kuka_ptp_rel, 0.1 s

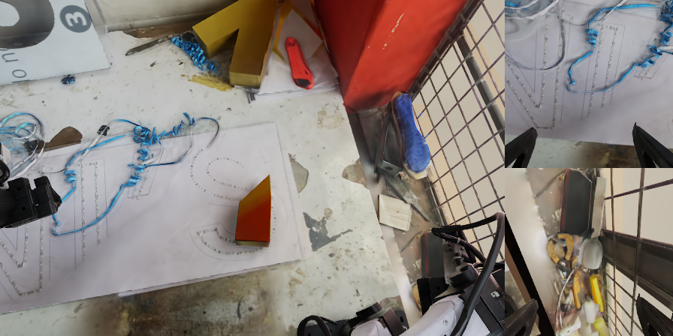R joints -73 47 33 -54 4 -67, 43 -410 158, 5 -40 -92, -12 -91 39, 91. L joints 19 85 76 -68 7 8, 292 313 238, 25 -4 -97, 17 -98 8, 91. Camera 48 -37 873, 38 -6 -92, -15 -99 0

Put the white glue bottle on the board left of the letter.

R: PTP_REL {A1 -1.76, A2 0.63, A3 -0.78, A4 1.37, A5 -0.91, A6 -1.76}
R: GRIP(91.7)
L: GRIP(91.8)
